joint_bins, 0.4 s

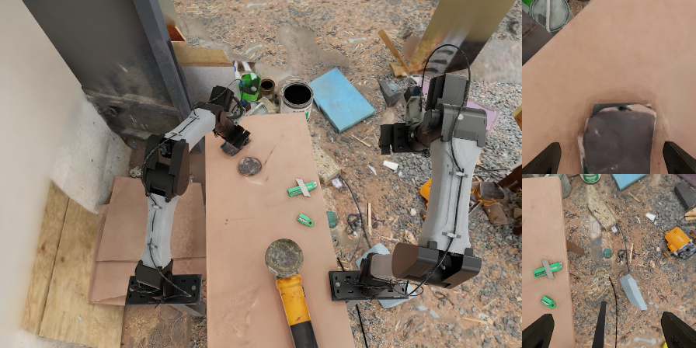R joints -14 78 99 -84 -6 -11, 277 -340 311, 46 0 -89, -1 -100 -1, 92. L joints -18 136 110 -41 8 20, 513 92 36, 32 -26 -91, -64 -77 0, 88. Camera -167 -8 967, 49 1 -87, -2 -100 -2

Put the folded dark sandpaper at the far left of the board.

128 128 128 128 128 128 255 128 127 127 129 128 128 242
